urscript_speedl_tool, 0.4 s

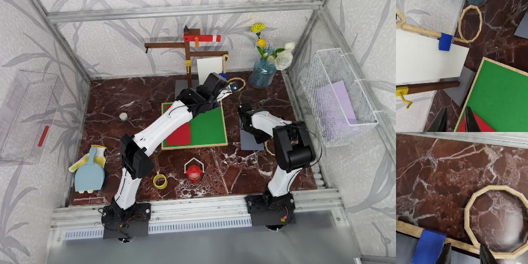R 320 937 461, 61 77 16, 23 1 -97, 32. L 50 730 552, 20 66 72, 37 63 -68, 21. Camera 987, -1 89 45, 100 1 0

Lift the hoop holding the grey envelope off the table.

speedl(in_tool([0.000, -0.002, -0.001, 0.00, 0.00, 0.00]), a=5) # right
rq_move(168) # right
speedl(in_tool([0.000, 0.000, 0.000, 0.00, 0.00, 0.00]), a=5) # left
rq_move(202) # left
